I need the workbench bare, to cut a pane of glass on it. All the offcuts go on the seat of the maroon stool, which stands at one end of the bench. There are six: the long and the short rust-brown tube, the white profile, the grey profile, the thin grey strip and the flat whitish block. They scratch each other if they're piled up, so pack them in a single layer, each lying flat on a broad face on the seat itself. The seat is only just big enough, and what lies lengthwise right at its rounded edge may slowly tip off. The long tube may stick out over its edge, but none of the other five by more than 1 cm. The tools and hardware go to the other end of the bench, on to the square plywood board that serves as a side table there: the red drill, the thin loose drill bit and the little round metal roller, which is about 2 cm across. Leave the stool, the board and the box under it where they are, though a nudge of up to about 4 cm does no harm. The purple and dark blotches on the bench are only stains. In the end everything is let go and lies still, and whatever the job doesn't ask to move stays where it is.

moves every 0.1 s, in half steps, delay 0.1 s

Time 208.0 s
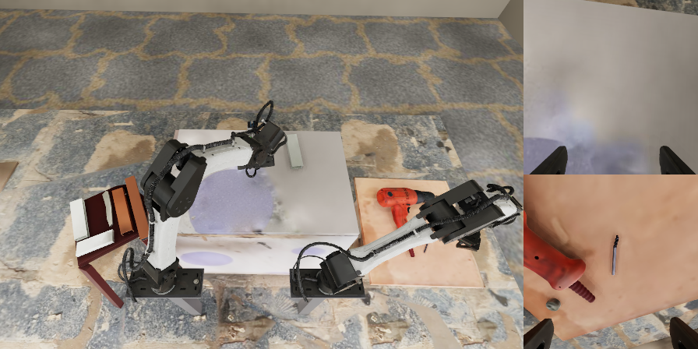C557 R660730338493600503585507447093 L501700398494582557599498513073

L557462534518496505500
L557464534518494505500
L559466536519494507500
L547466533516494505500
L544470525516496505500
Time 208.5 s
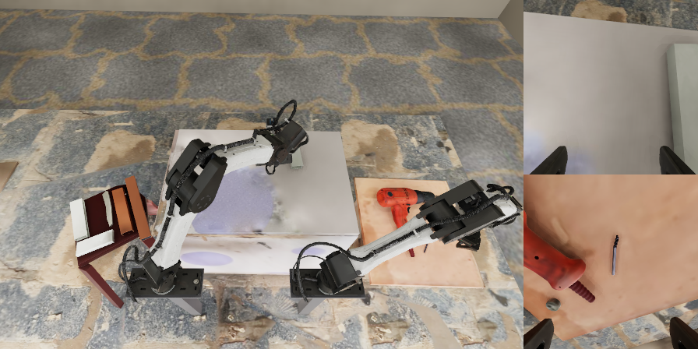C557 R660730338493600503585507447093 L515700402494579561599499511073

L536470521515496507500
L542470529516496505500
L546474529516496505500
L544476525516496505500
L540476525516496505500
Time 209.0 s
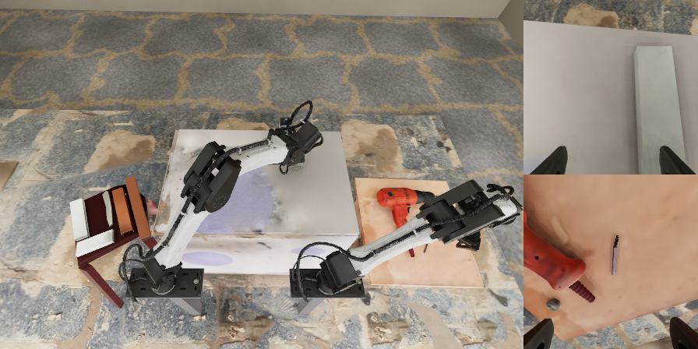C557 R660730338493600503585507447093 L525701405494578563600500510073

L524474520514494505500
L519472519514494505500
L515470519514494505500
L518472521516496505500
L513472517514496505500
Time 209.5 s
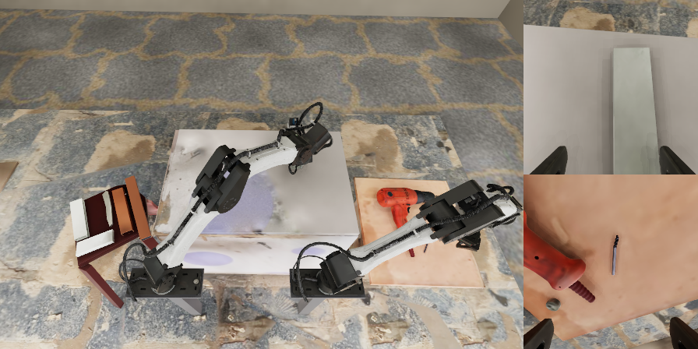C557 R660730338493600503585507447093 L531703406494577564600500509073

L513472517514496505500
L513472517514496503500
L515470519514496503500
L515472517514496503500
L511470517514496503500
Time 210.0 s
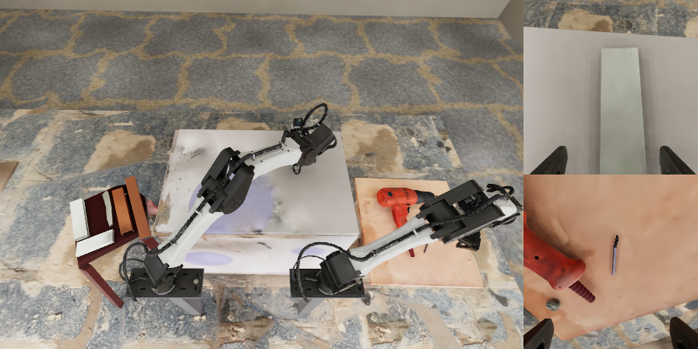C557 R660730338493600503585507447093 L535704407494576565600501509073

L505470514514494503500
L499468514512494503500
L499468514514494503500
L499468514514494503500
L499470514514494503500
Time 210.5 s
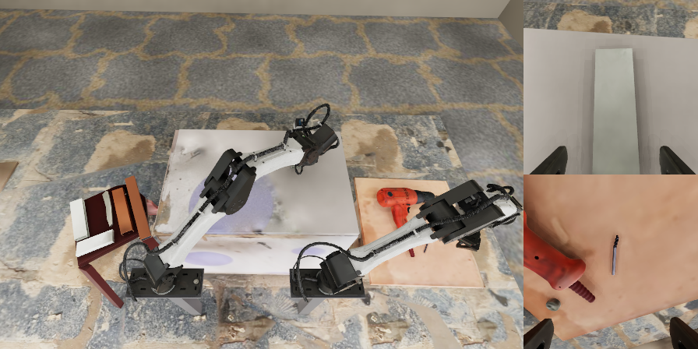C557 R660730338493600503585507447093 L536704408493576565600502509073

L499472512512496501500
L499482508508498501500
L498490504
L500492502
L502494502
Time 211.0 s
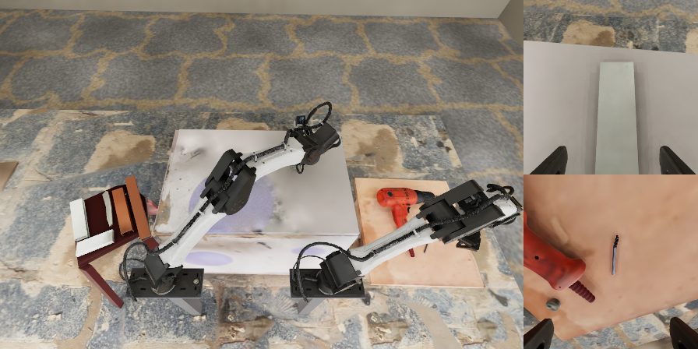C557 R660730338493600503585507447093 L535701409490572569599503511073

L504494502
L504496500
L504496502
L504496500
L504496500
L504496500
L502496502
L502496502
L502496502
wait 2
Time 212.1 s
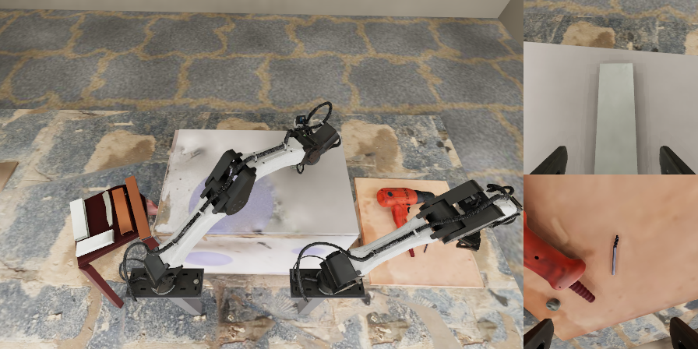C557 R660730338493600503585507447093 L536701409490572569599503511073

hold
L500502500
L500504500
L499520508
L497534514
L495540516
L493550515
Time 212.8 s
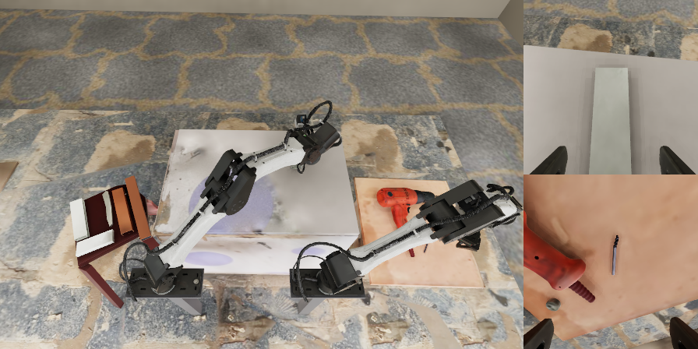C557 R660730338493600503585507447093 L537700410492570571599500511073

L489560515494502504500
L487568515492500507500
L485566513490500507500
L485562513490500507500
L489552515492500505500
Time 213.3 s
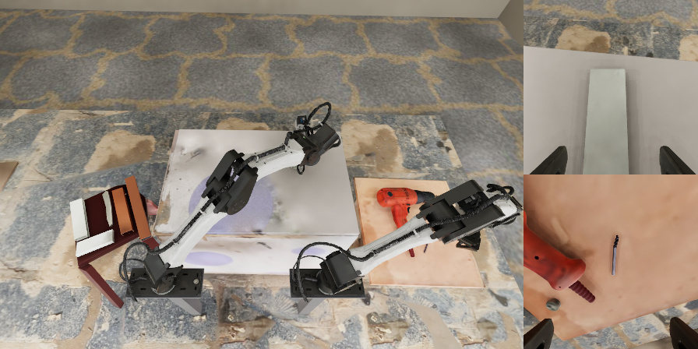C557 R660730338493600503585507447093 L537703412493570571599500510073

L491544517494500502500
L493542517
L495538518
L495532516
L495528514
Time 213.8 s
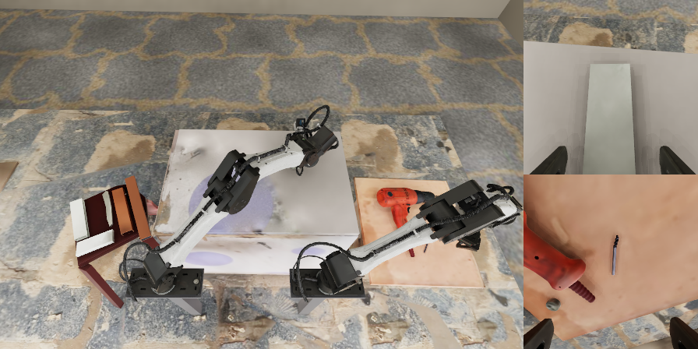C557 R660730338493600503585507447093 L537707413492571570599502510073

L495526512
L495526512
L495526512
L495528510
L493526509
L494516504
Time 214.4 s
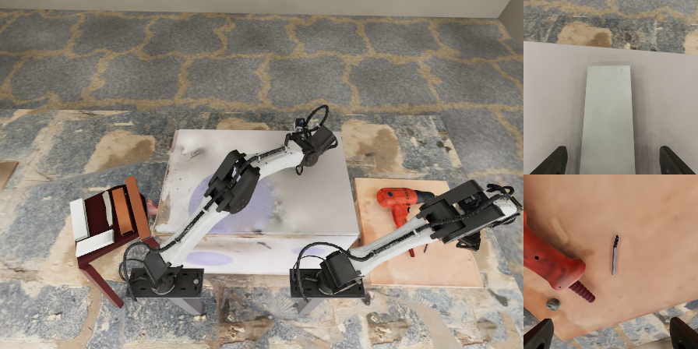C557 R660730338493600503585507447093 L536709414492571570599502510073

L500504502
L504496500
L504496498
hold
hold
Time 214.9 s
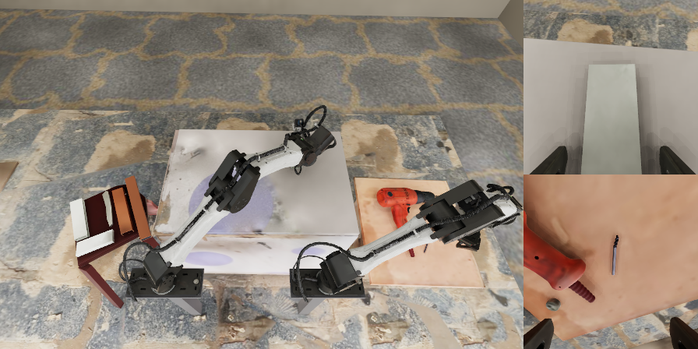C557 R660730338493600503585507447093 L536710415492572569599502510073

hold
L500500498500500500460
L500500498500500500460
L500500498500500500460
L500500498500500500461
L500500498500500500461
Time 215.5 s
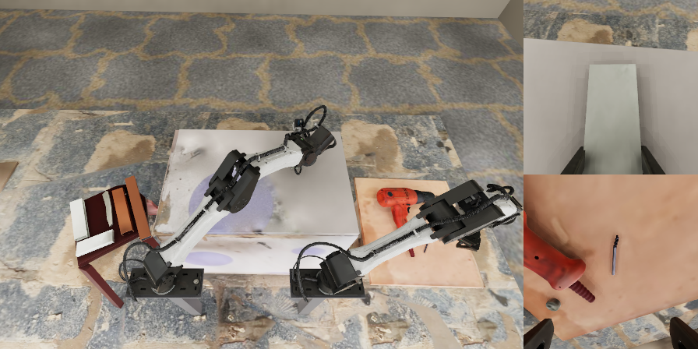C557 R660730338493600503585507447093 L536710415492572569599502510040

L500500498500500500461
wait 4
L500484500
L500468502502500498490
L500448502
L502430502
L498414498
L492406499
L475420490500500502490
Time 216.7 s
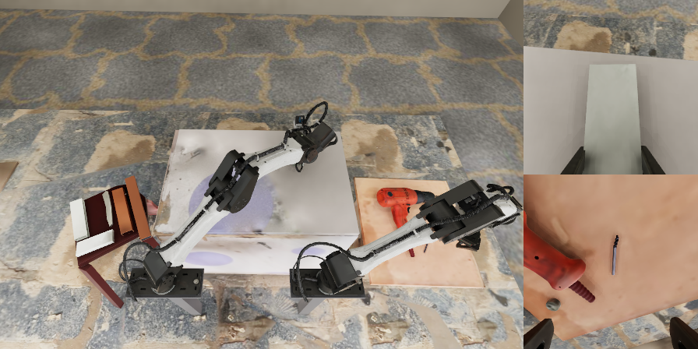C557 R660730338493600503585507447093 L536707415492572569599501510040

L465420487500498502490
L461422487
L455432489
L453448494502496498490
L456454499504496496490
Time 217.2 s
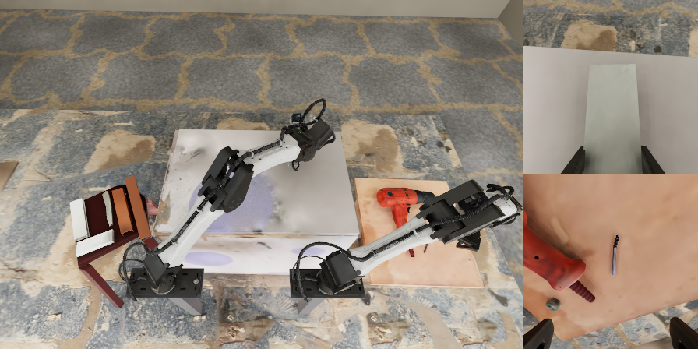C557 R660730338493600503585507447093 L531702411490573567599504510040

L460452503506496494490
L462448503507496491490
L462444503509496491490
L460444503509496491490
L458444503509498491490
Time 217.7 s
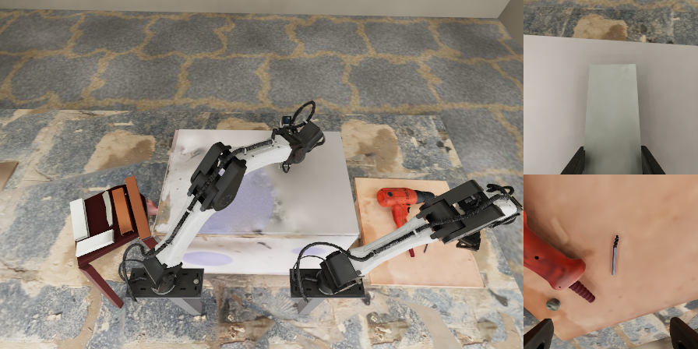C557 R660730338493600503585507447093 L523703409487575565599507512040

L456448501509498491490
L452450502509496491490
L452450502509496489490
L450450500509496489490
L448452498509496491490
